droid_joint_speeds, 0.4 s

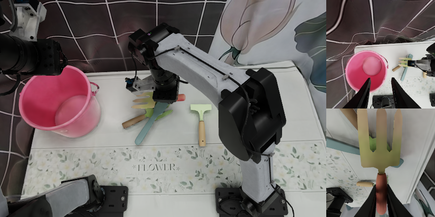R joints 41 118 103 -81 4 -43, 290 4 103, -3 -13 -99, 99 -11 -2, 22. L joints 11 76 97 -82 7 10, 280 265 308, 50 -2 -87, -2 -100 1, 45. Camera -3 0 700, 40 4 -92, 2 -100 -4

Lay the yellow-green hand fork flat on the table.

[-0.01, 0.01, 0.02, -0.02, -0.02, -0.01, 1.00, 0.00, 0.00, 0.00, 0.00, 0.00, 0.00, 0.52]
